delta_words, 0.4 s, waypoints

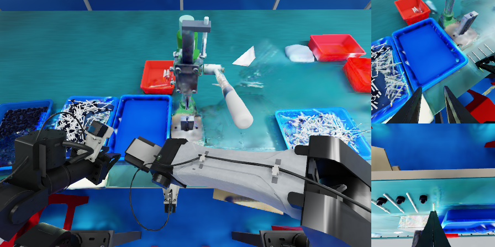R -41 547 163, -2 95 31, -100 -2 1, 2. L -216 470 180, 35 72 61, 87 0 -50, 42. Camera 580, 0 86 51, 100 0 0

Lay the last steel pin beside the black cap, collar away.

R right 2 down 17 away 2 tipnear 1 tipright 2 close 2 L right 0 open 1
